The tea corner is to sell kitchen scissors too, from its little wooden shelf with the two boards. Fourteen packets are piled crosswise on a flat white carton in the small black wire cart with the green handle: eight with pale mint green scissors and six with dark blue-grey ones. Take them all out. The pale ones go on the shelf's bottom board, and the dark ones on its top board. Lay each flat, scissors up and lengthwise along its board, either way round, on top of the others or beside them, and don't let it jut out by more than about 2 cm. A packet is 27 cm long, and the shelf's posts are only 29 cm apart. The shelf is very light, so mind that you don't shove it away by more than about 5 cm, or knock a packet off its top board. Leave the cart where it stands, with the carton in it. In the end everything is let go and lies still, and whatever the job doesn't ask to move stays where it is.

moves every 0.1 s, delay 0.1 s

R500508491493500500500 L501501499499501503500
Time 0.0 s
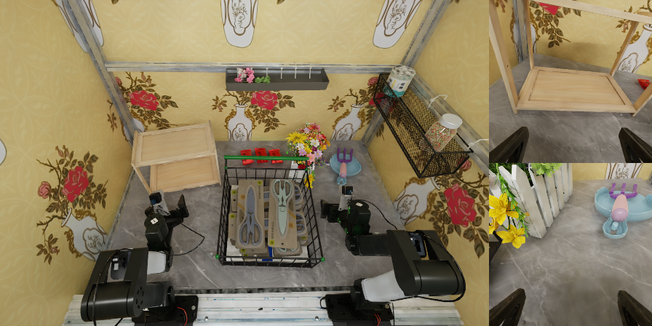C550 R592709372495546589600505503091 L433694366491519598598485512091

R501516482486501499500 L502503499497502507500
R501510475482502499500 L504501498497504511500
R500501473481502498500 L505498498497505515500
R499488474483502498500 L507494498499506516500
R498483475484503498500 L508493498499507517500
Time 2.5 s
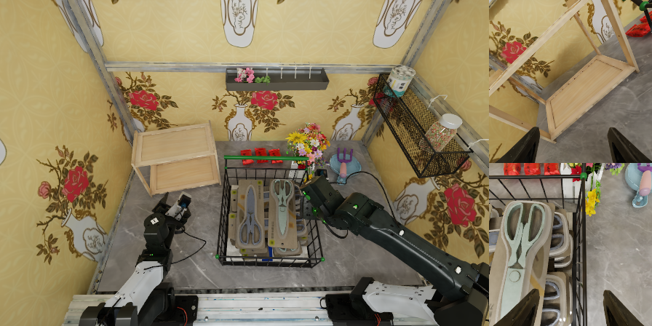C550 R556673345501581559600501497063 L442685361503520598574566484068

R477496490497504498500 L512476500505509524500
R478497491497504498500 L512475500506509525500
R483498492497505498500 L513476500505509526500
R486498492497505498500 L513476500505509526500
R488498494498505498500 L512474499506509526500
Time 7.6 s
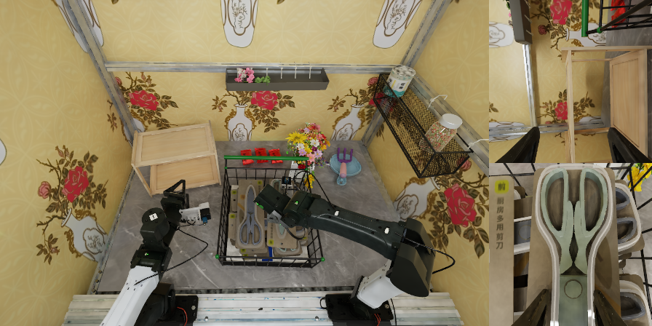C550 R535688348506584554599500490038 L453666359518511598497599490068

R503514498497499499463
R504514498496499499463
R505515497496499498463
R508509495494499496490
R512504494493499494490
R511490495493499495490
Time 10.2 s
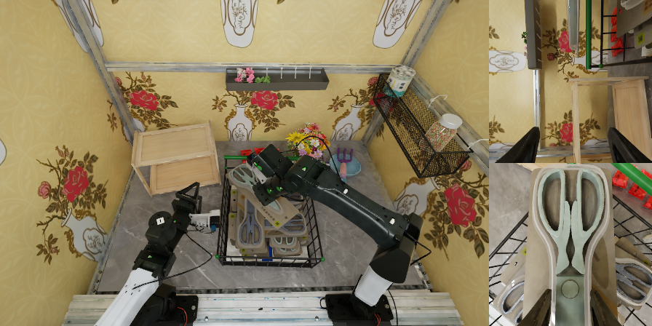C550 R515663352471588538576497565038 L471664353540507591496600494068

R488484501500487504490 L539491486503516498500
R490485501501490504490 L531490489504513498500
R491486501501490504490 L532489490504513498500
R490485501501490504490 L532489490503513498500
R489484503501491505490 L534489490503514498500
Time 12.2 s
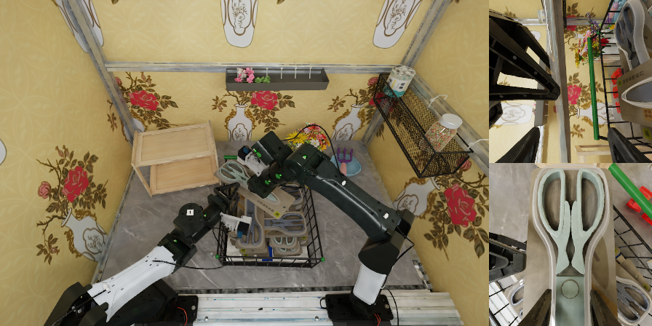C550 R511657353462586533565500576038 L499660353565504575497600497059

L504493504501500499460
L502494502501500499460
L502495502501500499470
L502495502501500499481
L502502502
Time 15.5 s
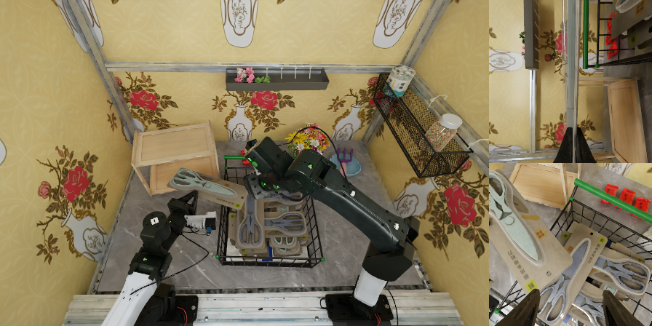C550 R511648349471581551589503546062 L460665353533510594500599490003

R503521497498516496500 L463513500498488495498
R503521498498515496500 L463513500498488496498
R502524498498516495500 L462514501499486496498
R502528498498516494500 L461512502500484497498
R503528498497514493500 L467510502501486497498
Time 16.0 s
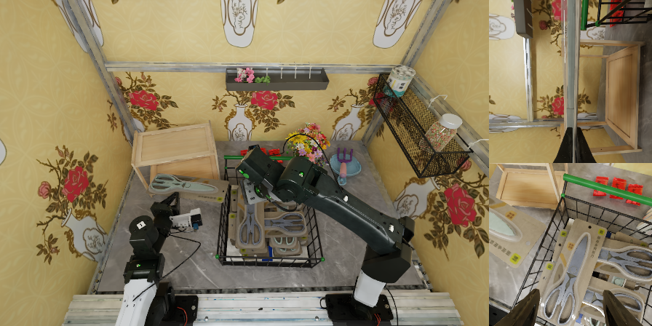C550 R509651346479581554596506529062 L443670354513513598503599487003

R503531497497514493500 L466509505503484498498
R503532496497515493500 L465510508505481499498
R503533495497514493500 L470519511504481499498
R503534495497513492500 L475523511503482499498
R504533497497513492500 L484522512503484499498
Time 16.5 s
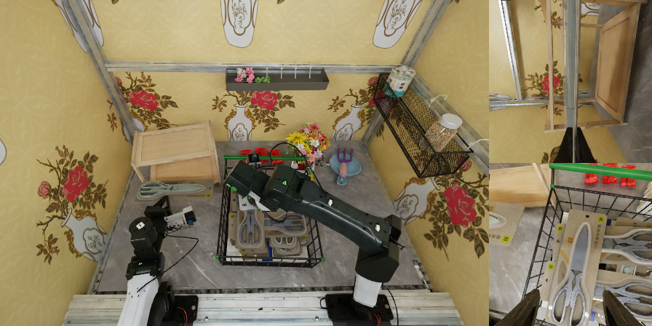C550 R507658343487583554599507513062 L434682357494520598504598480003

R505532498497512492500 L492518513505487499498
R506530498497511492500 L495514512506488498498
R507529497498509491500 L495511511506489498498
R507527497498508491500 L496507509507490498498
R507527498498507491500 L498504509507491498498
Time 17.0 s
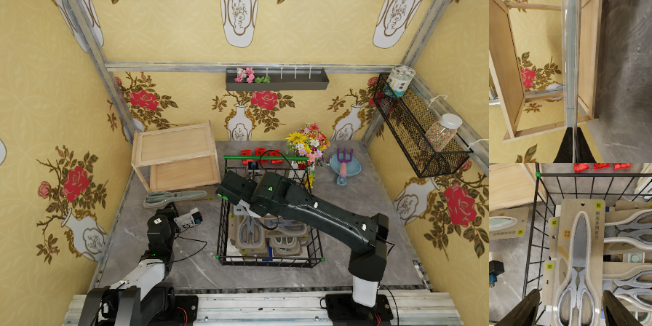C550 R506664342493585553600507501062 L436697362486530594503595470003

R508523499499505491500 L497498505508493497498
R509521500499503490500 L497498503507493497498
R508519500499502490500 L497498503507493497498
R508518500499501490500 L499500502505495497498
R508517500499501490500 L498501502504495497498
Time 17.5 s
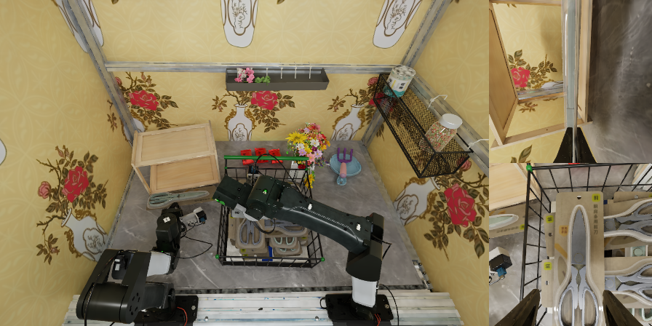C550 R506667341496585552600507498062 L437703363483532593503595468003

R508515500499500491500 L497497502506495497498
R509515501499500490500 L498498503505495497498
R509515501499500490500 L498498503505496496498
R509515501499500490500 L498495504506496496498
R507513501500500492500 L499494505506496496498
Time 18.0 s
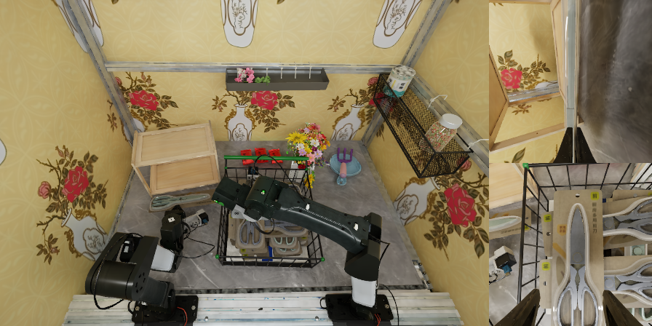C550 R507669341500586552600502497062 L437707364481534592502594466003

R506508500500500494500 L499494505506496497498
R504502500500499497500 L499492506507496497498
L498490505507495496498
L497489504507496496498
L497487503507496496498
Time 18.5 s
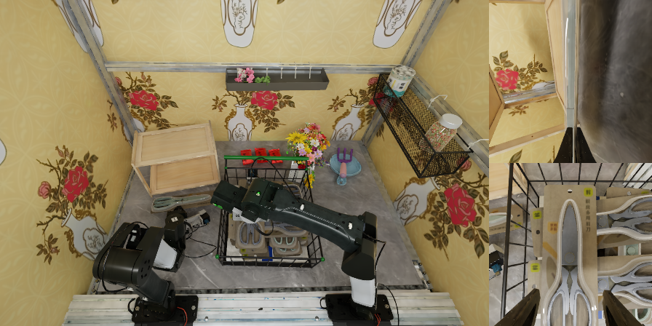C550 R508671341503586551600498497062 L438708364480535592502594465003

L496488503507496496498
L496488502507496496498
L497488503507497496498
L497491502505498497498
L498495501503499498498
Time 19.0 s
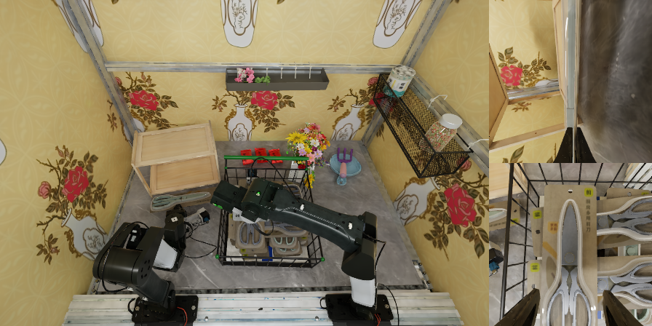C550 R508671341503586551600498498062 L438706365479531593505595470003

L499498500
hold
hold
L499502499
L499502499
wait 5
R494502505501500503500 L499502505
R489506510502499505500 L499502511499502500498
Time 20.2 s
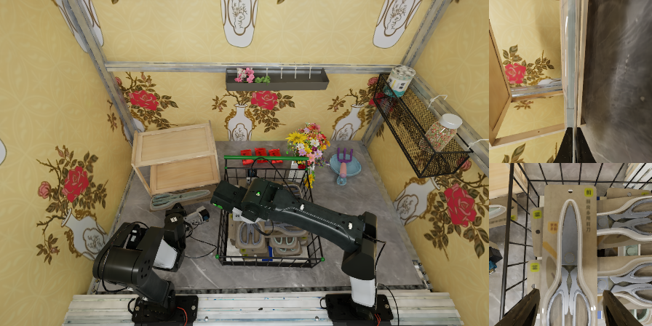C550 R508671342502585552600499498062 L437706366478530593506595470003

R490518518502499505500 L496501522
R493529524502499503500 L494498531501501500498
R496521521501500503500 L497497525
R497519519501500504500 L498498525
R497522515500500503500 L497499528500502501498
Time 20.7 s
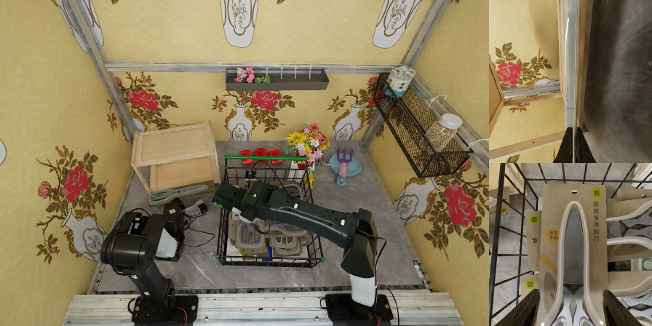C550 R507681348502585553600499498062 L434707375478531593507595470003

R499529512 L495499535
R500526511 L494500537
R499522508499500502500 L495503535497502501498
R501520504498500500500 L495507534496502501498
R501515502 L495505534498502501498
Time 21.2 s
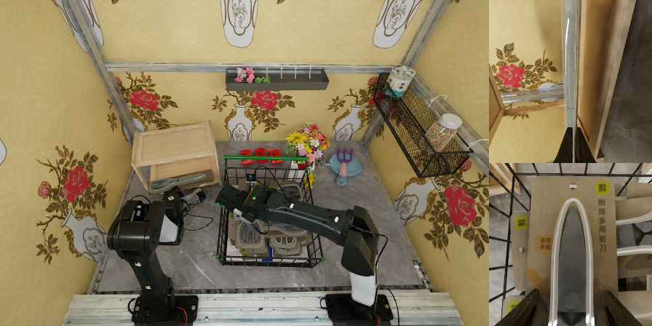C550 R508688351502584554600499498062 L431705388477528593507596473003

R502514502 L495503533500501501498
R502515502497501499460 L497512521497501500498
R502515501497501499460 L499520511495501500498
R503515500497501499460 L501527500488502499526
R502515500496500499463 L502530496484502498526
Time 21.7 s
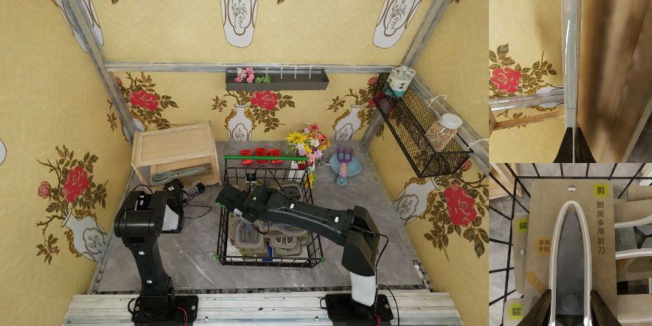C550 R508688351501584555600500498038 L429710396477532592508595469018

R503515499496500498463 L503524494479502497518
R504515498495500497463 L503522492475502495500
R509510497494500495490 L503517491472501494500
R513503495493500493490 L503516489470501493500
R512489496493500493490 L503510492474501494500
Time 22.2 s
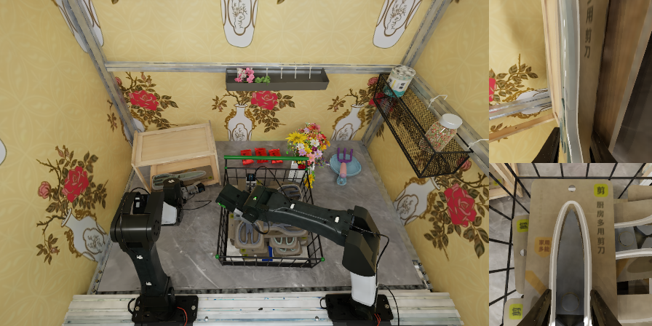C550 R508688351501584554600500498038 L429712397479549584510587452028

R510474498494500494490 L502503495478501494500
R508475498496500495490 L502503493483501495500
R499470501499497500490 L502499495489500496500
R491469503501493503490 L502495497493500497500
R490470504501486503490 L503493492496500498500
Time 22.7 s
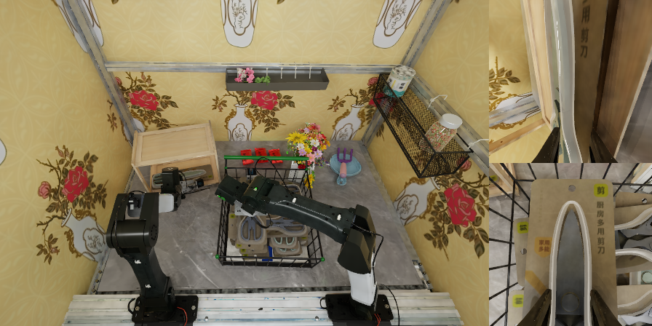C550 R508679351502586550600497501038 L429713398481563575514578439028

R492474503501480502490 L504491488
R497475501501476501490 L508493475
R499469500502474502490 L512498463497502499500
R499462499502472504490 L515497463497505499500
R498460500503471505490 L518491471499509499500
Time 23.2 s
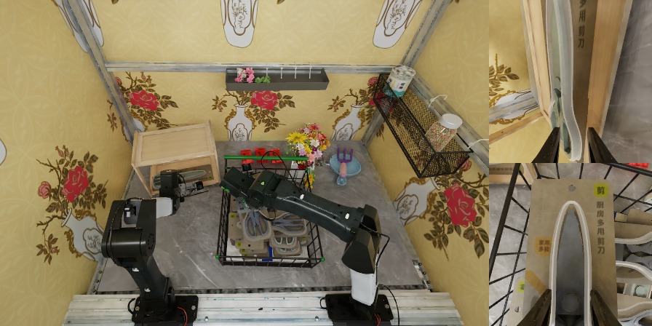C550 R508676352493588547597494525038 L430710390482563576514578439028

R498463499502471505490 L522480475502513499500
R498467498502472505490 L526475473503517500500
R496472497502478505490 L524480477501516500500
R496472497503480505490 L525481477501516500540
R496471497503481505490 L526484473500517499540
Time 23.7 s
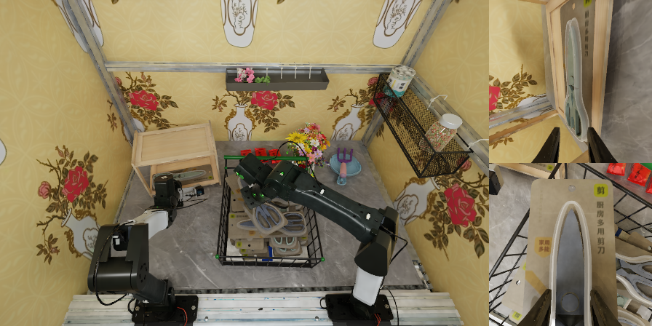C550 R510670352479589540584496554038 L436696383494553585506585447057

R497470498503482506490 L527486468499517499520
R498467499503483507490 L529481468501517499500
R498464499504484507490 L530481469502518499500
R498462499504485508490 L529486470500517499500
R498462498504486508490 L530487470501517498500
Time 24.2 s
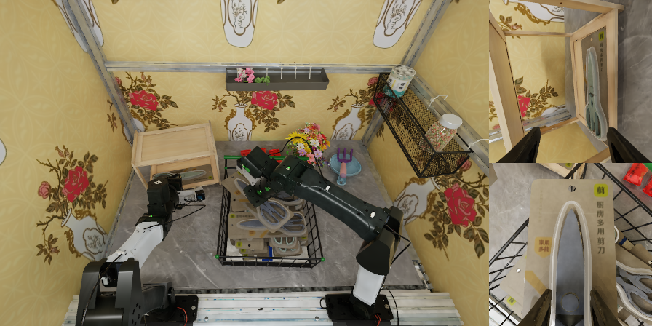C550 R510668353473590535575497567038 L443683376508543590499590457067

R499463498504487507490 L532487470501517498500
R499465498504488507490 L531490471501516498500
R498467499504491507490 L534491472502516498500
R498470500504494507490 L536492472503515498500
R498471500504496507490 L534496473502514499500
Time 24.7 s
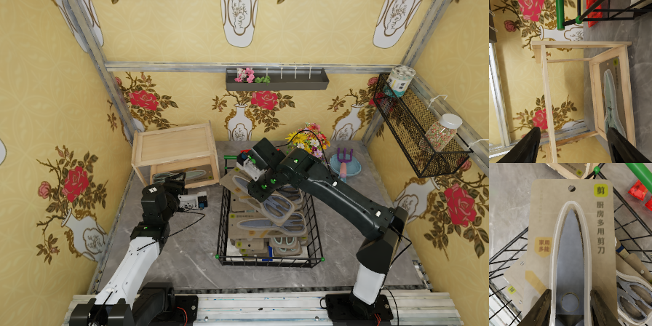C550 R511663354467589532567498574038 L455671367526529592494596472067

R497474500504497507490 L534495474503514499500
R497476499504497506490 L535494475504513498500
R497477499503498506490 L535497476503513498500
R497477499503498506490 L536495476505513497500
R496477499503499507490 L536493477506512497500
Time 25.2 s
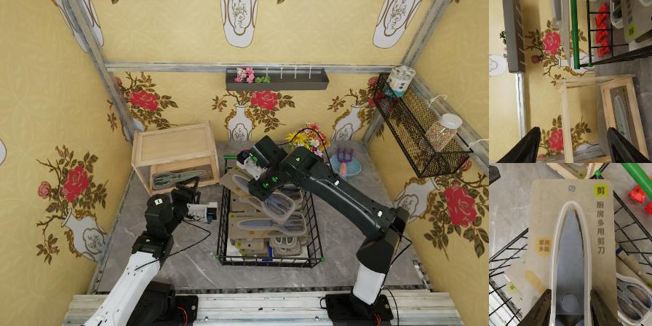C550 R511662354467589531566498575038 L467665360540519589492598483067

R496479500504499506490 L532495480505510497500
R497481500503499505490 L532494480505510496500
R498484499503499504490 L531493481505509496500
R499488499502499504490 L523497485503507497500
R500494499 L521497486503506497500
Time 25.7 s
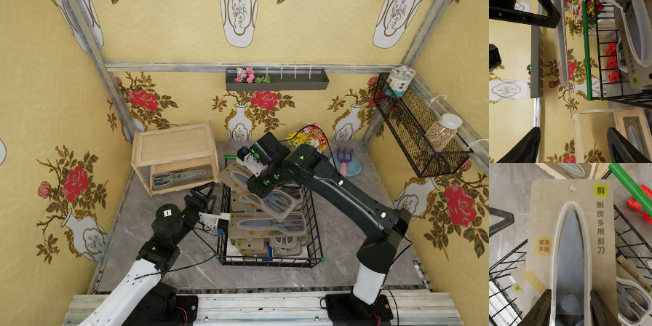C550 R510657353462586533565499576038 L482660352557508582495600494067

R500499500 L521498486503506497500
R499503501 L526499484503507497500
R499505502 L526499484503508497500
R499504502 L521501494501505498500
R499504502 L518503502
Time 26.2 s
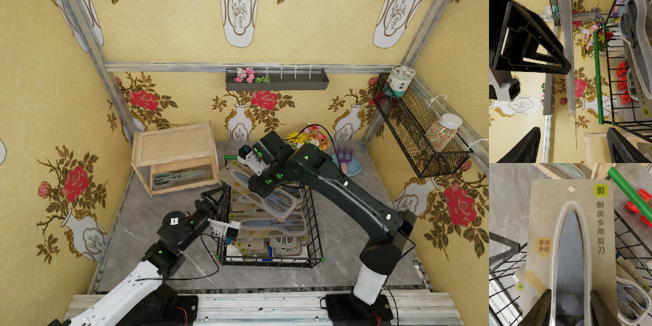C550 R511656353461585534565500576038 L491656346565498576499600503067

R499505501 L515507509
R499505500 L513503510497500500500
R500504500 L508497507
R500503500 L507489506
L508490505
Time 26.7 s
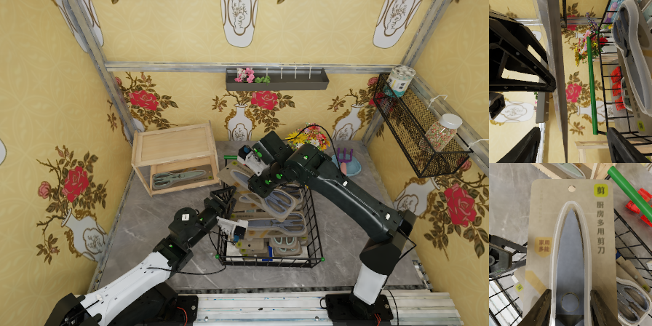C550 R510657353461586533565500576038 L496660351565502576497600500067

L508494505
L508496505
L508495505
L507495504
L506495503
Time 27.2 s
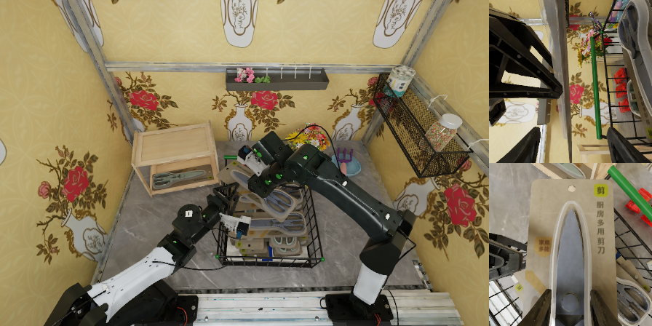C550 R510657353461586533565500576038 L498659353565502576498600500067

L506495503499501500500
L505496502498501500460
L504496501498501500460
L503498499498501500460
L503500499498500501472
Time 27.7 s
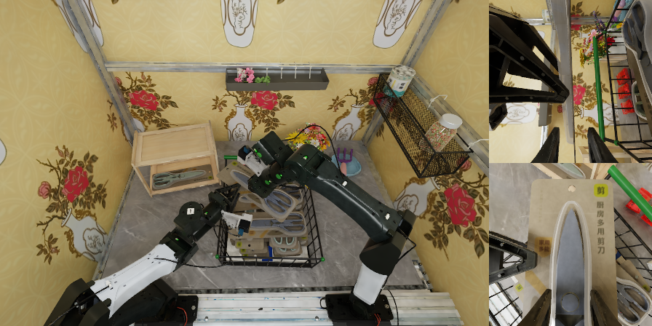C550 R511657353461586533565500576038 L499658354565501576498600500017

L502500499498500501483
L502501499
L503502498499501503500
L503502498499501503500
L503503498
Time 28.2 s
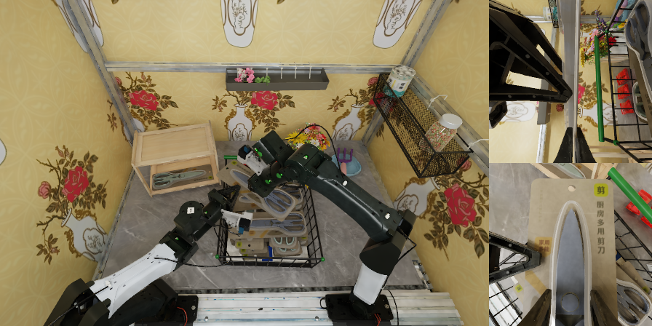C550 R510657354460585533564501577038 L499658354565502576500600498003

L502502498
L502502498
L502502499
L502502499
L502502499
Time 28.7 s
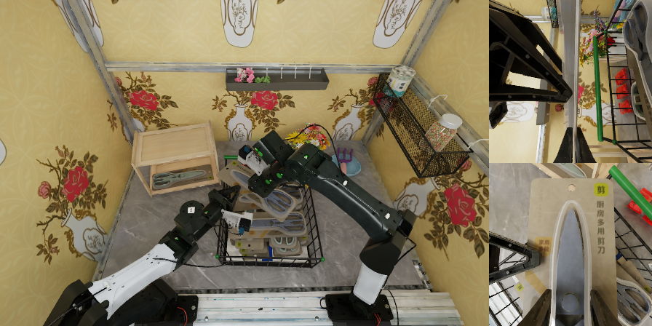C550 R511657354460586532564501577038 L499658354565502576499600497003

L502502499
R500500501501501499517 L501502500
R501500500501501499517
R504495498501501499515 L501503500
R506491495 L497498502499499496498
R507476492501498502500 L490496505498495495498
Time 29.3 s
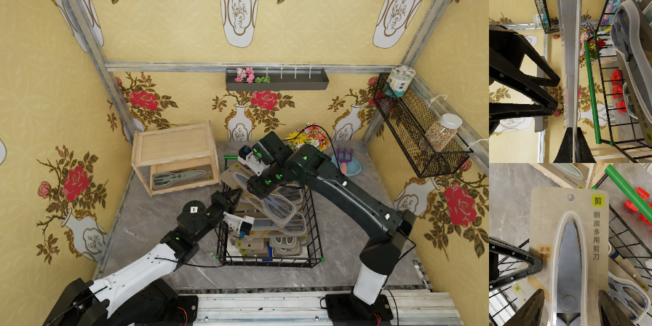C550 R511657354463586534566499575053 L501661353566507574491600498003

R508461489503497505500 L485498506497492496498
R506463491503497506500 L485498505497493496498
R504471488503492506500 L473497507496487496498
R503478486502488505500 L462497509495482497498
R505483484502481505500 L450494511495478497498
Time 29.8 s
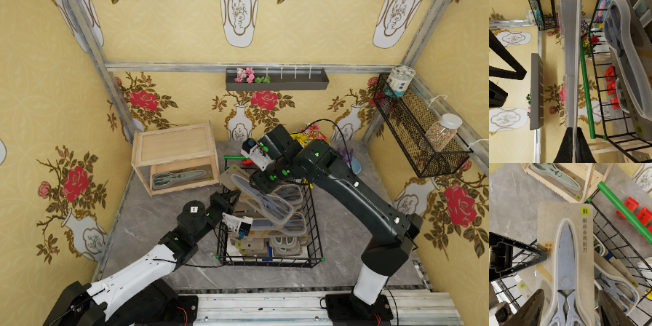C550 R513647352457582537563498577053 L495663354559513579488599493003

R508488481501476505500 L445494511494476497498
R508491483500478504500 L455494510495479496498
R510497484501477504509 L456493509495479496498
R511503483500475503509 L453491510496478495498
R510505483500477503505 L457489509497480494498
